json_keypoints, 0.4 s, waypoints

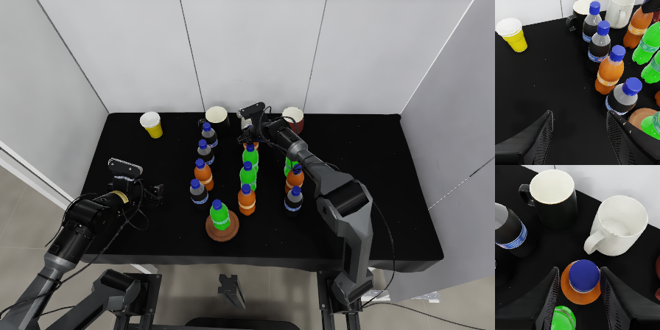R 475 -44 153, 60 33 -73, 48 -88 0, 37. L 236 229 224, 68 -22 -70, -31 -95 0, 51. Camera -126 -47 912, 52 2 -85, 0 -100 -2
{"right": {"points": [402.8, -82.9, 240.8, 460.9, -18.5, 153.2, 488.2, -68.7, 153.0]}, "left": {"points": [154.6, 255.8, 308.3, 224.9, 195.7, 224.0, 246.7, 263.2, 224.0]}}

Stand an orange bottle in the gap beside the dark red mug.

{"right": {"points": [404.5, -83.7, 242.3, 464.4, -19.2, 156.1, 491.0, -68.7, 155.9]}, "left": {"points": [154.6, 255.8, 308.3, 224.7, 195.1, 224.0, 246.9, 263.7, 224.0]}}
